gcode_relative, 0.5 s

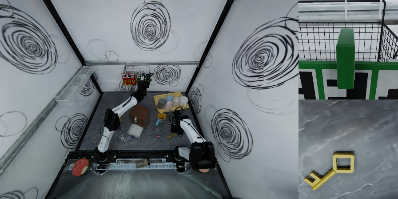R 170 -296 81, -2 -1 -100, -26 -97 1, 45. L 575 -15 358, 100 2 0, 2 -100 -3, 4. Camera -121 -57 892, 64 -1 -77, -1 -100 1

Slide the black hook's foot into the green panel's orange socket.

T1 G91 G1 X0.7 Y-0.4 Z0.5 A-0.2 B0.2 C0.2 S46.2
T2 G91 G1 X1.6 Y0.1 Z-2.8 A0.0 B0.0 C0.0 S0.0
